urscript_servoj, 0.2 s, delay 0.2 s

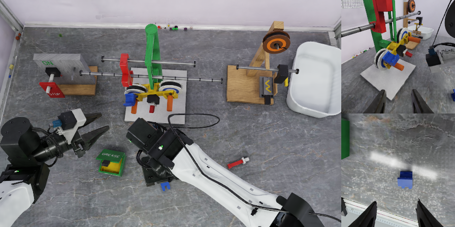R joints 52 119 96 -65 -11 37, 223 35 78, -13 14 -98, 25 -95 -17, 49. L joints 4 82 30 30 59 21, 341 187 166, 55 -81 -21, -83 -55 -3, 36. Camera 142 2 817, 33 1 -94, 3 -100 0
servoj([0.9066, 2.0808, 1.6680, -1.1277, -0.1915, 0.6470]) # right
rq_move(119) # right
servoj([0.0678, 1.4309, 0.5224, 0.5210, 1.0223, 0.3609]) # left
rq_move(156) # left

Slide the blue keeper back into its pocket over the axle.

servoj([0.9285, 2.3101, 1.9056, -1.3367, -0.1056, 0.5780]) # right
rq_move(123) # right
servoj([0.0620, 1.4178, 0.5077, 0.4935, 1.0276, 0.3534]) # left
rq_move(154) # left
